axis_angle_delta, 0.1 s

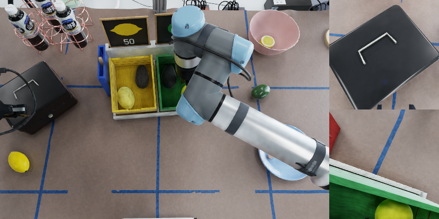R 546 -110 93, -11 -12 -99, -91 -39 15, 71. L 426 408 178, 25 2 -97, 9 -100 0, 41. Camera 229 -12 786, 33 -2 -95, -1 -100 2

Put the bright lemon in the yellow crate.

right position: -0.4 -0.6 -3.0; rotation: -0.38 0.35 -0.85 1.0; gripper: 7.1
left position: 0.0 0.0 0.0; gripper: 4.0
